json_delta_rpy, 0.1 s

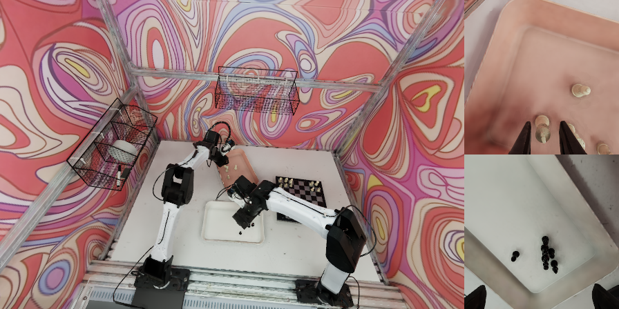R 236 -2 112, 11 15 -98, 79 -62 -1, 91. L 567 117 55, 37 -43 -82, -74 -67 2, 24. Camera -93 53 882, 65 3 -76, 7 -100 3

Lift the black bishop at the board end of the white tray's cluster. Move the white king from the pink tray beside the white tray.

{"left": {"position": {"x": -0.1, "y": 0.5, "z": -1.8}}}
